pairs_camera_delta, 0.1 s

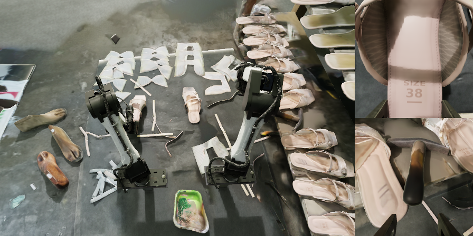R 418 -51 927, 76 51 40, -29 82 -49, 49. L -258 45 1114, 6 -2 100, 99 11 -6, 61. Camera 1056, 0 -47 -88

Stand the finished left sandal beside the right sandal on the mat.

R: position x=-48 y=-25 z=-47 rotation rx=+3.3 ry=-8.7 rz=-6.9 grip=+1 | L: position x=+18 y=-20 z=-27 rotation rx=-0.1 ry=+0.3 rz=-0.3 grip=-41
